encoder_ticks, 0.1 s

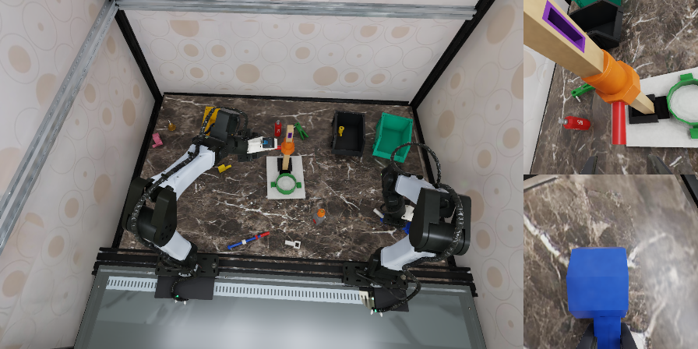R joints -7 91 41 -52 29 109, 170 -409 28, -25 -45 -86, -90 42 4, 16. L joints -22 90 64 -20 32 64, 359 70 193, 36 -72 -60, -88 -6 -46, 37. Camera -156 48 978, 46 3 -89, 5 -100 0
1965,3081,2518,1455,2376,3293,16,1793,3067,2780,1824,2418,2774,37

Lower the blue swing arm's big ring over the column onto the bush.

1968,3021,2569,1325,2392,3274,0,1803,3067,2804,1774,2443,2739,37
